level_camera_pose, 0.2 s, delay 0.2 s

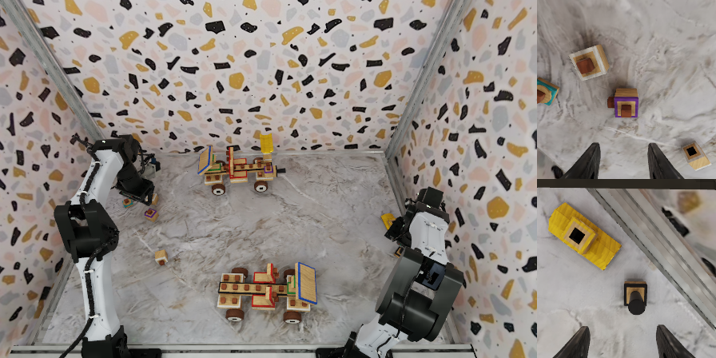R 380 825 419, 15 96 24, 74 6 -67, 60. L -445 804 577, -1 100 0, 92 1 -40, 42. Camera 907, -2 77 63, 100 3 0
R595706355515596524574506433060 L389701394499600500592501460042

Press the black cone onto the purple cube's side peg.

R596708352518597519572500431060
